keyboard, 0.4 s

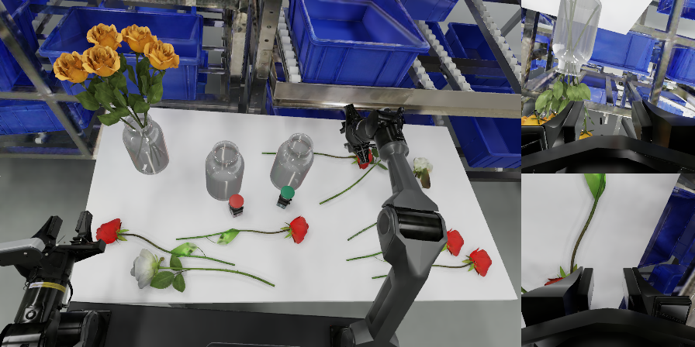R 345 714 520, 1 89 45, -33 -42 84, 29. L -299 635 208, -8 24 97, -97 22 -13, 48. Camera 845, 11 88 47, 99 -13 0

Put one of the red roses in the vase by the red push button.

R> d28 f28 s1 k3 e11 j4
